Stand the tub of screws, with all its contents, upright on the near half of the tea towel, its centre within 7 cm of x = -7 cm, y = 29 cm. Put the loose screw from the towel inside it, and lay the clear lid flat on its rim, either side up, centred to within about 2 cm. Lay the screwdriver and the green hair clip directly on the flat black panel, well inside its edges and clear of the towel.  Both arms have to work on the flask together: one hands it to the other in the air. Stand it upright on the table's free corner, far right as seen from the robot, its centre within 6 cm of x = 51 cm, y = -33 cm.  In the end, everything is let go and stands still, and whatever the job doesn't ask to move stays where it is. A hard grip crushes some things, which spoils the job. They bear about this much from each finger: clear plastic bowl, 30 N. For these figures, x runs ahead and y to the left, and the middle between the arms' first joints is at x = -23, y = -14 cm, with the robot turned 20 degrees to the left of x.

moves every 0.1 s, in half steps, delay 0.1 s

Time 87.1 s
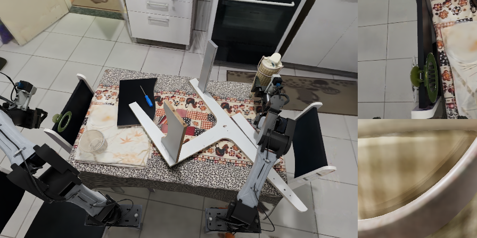C559 R612690427504481598600502496083 L378667356501576565597515481064

R524506500502506496490 L492610485474494466500
R524504500502506496490 L497606486476496466500
R524504500502506496490 L499604488478496466500
R524504500502506496490 L499604490478496466500
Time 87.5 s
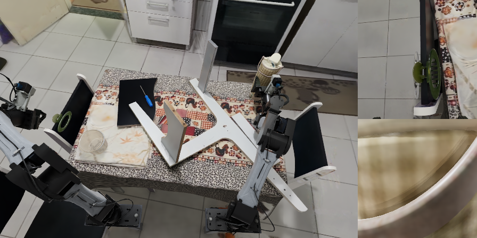C559 R612690427504481598600502496083 L377668356500577564597515481064

R524504500502506496490 L501604490478498466500
R522504500500506496490 L499596492481498472500
R518504498500506496490 L500576496486498477500
R516504496 L504556498490500483500
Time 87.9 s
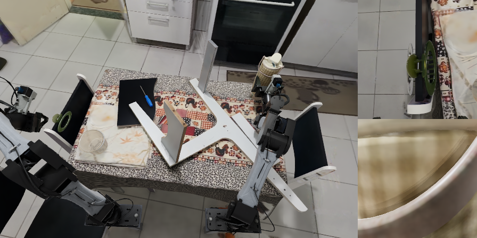C559 R613690428505480598600502496083 L376675355506580559598506482064

R514504497 L504538498493500489500
R512504497 L504520498497500494500
R510504497 L504506500
R508504497
